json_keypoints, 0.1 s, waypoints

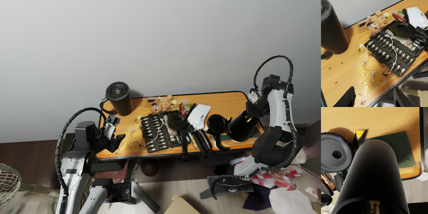R 280 -429 181, 7 -1 -100, -17 -99 0, 10. L 212 215 238, 63 -43 -65, -57 -82 -1, 52. Camera -103 29 923, 54 -1 -84, -7 -100 -3
{"right": {"points": [271.4, -427.4, 300.4, 282.5, -413.7, 180.7, 277.4, -443.7, 180.7]}, "left": {"points": [136.5, 266.9, 316.3, 191.0, 185.7, 238.0, 232.1, 244.8, 238.4]}}

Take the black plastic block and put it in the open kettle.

{"right": {"points": [270.0, -427.1, 299.8, 282.3, -405.9, 180.1, 274.4, -451.7, 180.2]}, "left": {"points": [136.4, 267.0, 316.1, 191.3, 185.9, 237.9, 232.1, 245.7, 238.0]}}
